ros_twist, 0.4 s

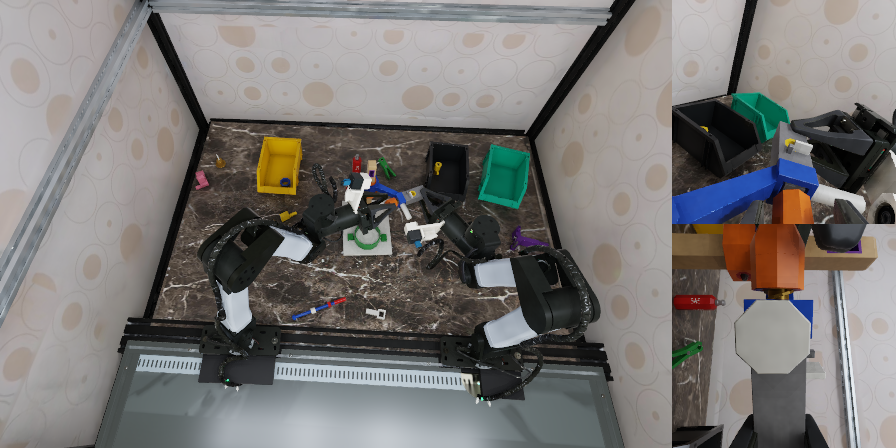R 353 -145 189, 77 63 3, -4 0 100, 24. L 320 -52 201, 40 -91 3, -86 -37 34, 41. Camera -156 48 978, 46 3 -89, 5 -100 0

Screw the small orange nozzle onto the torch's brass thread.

right_twist: {linear: {x: 0.000, y: 0.000, z: 0.000}, angular: {x: 0.00, y: 0.00, z: 0.00}}
right_gripper: {position: 0.000}
left_twist: {linear: {x: 0.000, y: 0.000, z: -0.002}, angular: {x: 0.00, y: 0.00, z: 0.00}}
left_gripper: {position: 0.042}
